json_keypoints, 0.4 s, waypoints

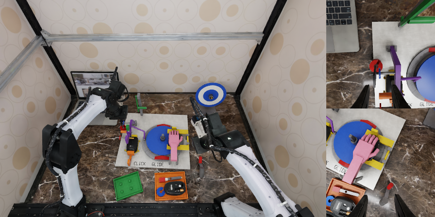R 242 -211 201, 46 19 -87, 37 -93 0, 42. L 417 161 158, 28 -6 -96, -8 -100 4, 35. Camera -135 -54 879, 65 0 -76, -1 -100 0
{"right": {"points": [187.1, -233.1, 305.1, 230.9, -182.1, 201.0, 253.9, -239.5, 201.0]}, "left": {"points": [383.1, 167.7, 273.0, 414.5, 133.3, 159.0, 418.9, 187.8, 156.9]}}

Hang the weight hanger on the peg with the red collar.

{"right": {"points": [187.0, -233.0, 305.2, 230.8, -182.1, 201.1, 253.8, -239.5, 201.1]}, "left": {"points": [382.2, 171.1, 270.0, 417.6, 142.0, 155.8, 420.9, 196.1, 155.9]}}
